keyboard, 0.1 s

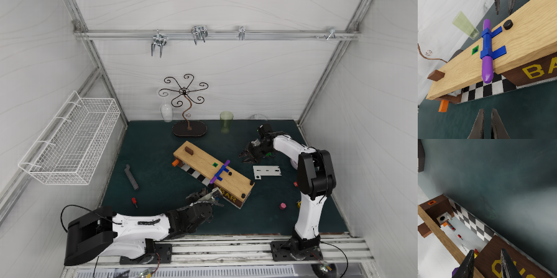R 181 799 545, -67 74 6, 65 63 -42, 30. L -11 769 350, 27 39 88, 61 64 -47, 7. Camera 887, 1 76 65, 100 -1 0

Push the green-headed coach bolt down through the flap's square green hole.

R> d14 f4 w5 k1 e4 l6 L> x1
